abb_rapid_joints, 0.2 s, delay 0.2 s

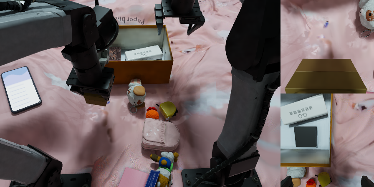R joints 14 109 111 -80 1 13, 387 -125 328, 20 3 -98, 1 -100 -3, 89. L joints -30 77 60 -67 -2 -17, 209 104 248, 10 -2 -99, -21 -98 0, 56. Camera -130 11 677, 62 -5 -78, -5 -100 2
T_ROB_R: MoveAbsJ [13.9,108.9,111.2,-80.4,1.1,13.2], vmax, fine, tool0;
T_ROB_R: g_MoveTo 89.1;
T_ROB_L: MoveAbsJ [-29.7,77.4,60.2,-67.3,-1.6,-17.4], vmax, fine, tool0;
T_ROB_L: g_MoveTo 55.8;

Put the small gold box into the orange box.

T_ROB_R: g_MoveTo 89.4;
T_ROB_L: MoveAbsJ [-24.8,91.7,77.2,-71.2,-1.4,-16.3], vmax, fine, tool0;
T_ROB_L: g_MoveTo 53.2;
